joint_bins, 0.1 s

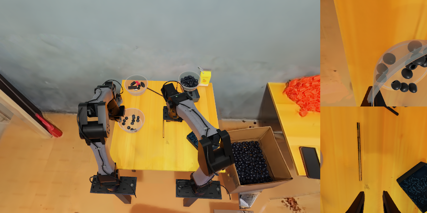R joints 25 89 73 -59 7 23, 303 -72 146, 27 0 -96, 3 -100 1, 29. L joints 7 109 76 -59 9 6, 331 218 47, -5 -15 -99, 3 -99 15, 3. Camera -187 -27 1000, 54 2 -84, 5 -100 0

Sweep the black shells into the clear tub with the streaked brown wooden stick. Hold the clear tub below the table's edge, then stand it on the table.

128 128 128 128 128 128 83 128 128 127 129 128 128 0
